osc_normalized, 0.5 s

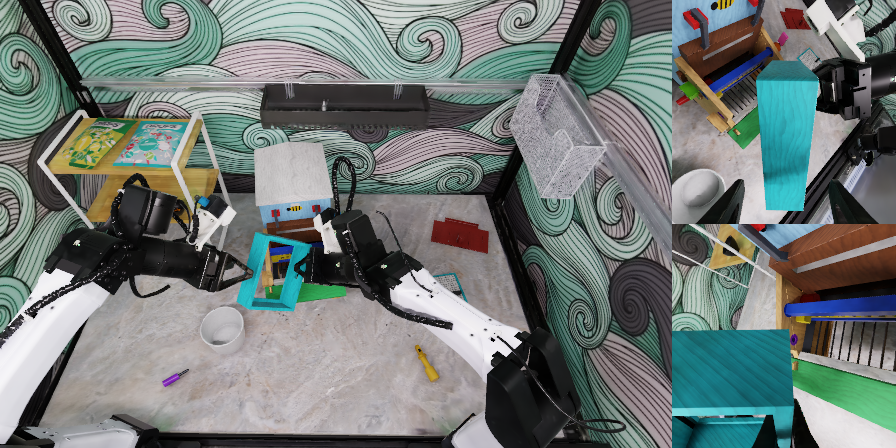R 312 11 232, 36 74 -57, 32 -67 -67, 7. L 256 115 312, 31 -67 -67, -58 -70 43, 61. Camera -124 -68 885, 65 1 -76, 1 -100 0

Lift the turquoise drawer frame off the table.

[0.001, 0.003, -0.005, 0.002, -0.002, 0.008, 1.00, 0.032, -0.061, -0.059, 0.005, -0.009, -0.013, -0.32]
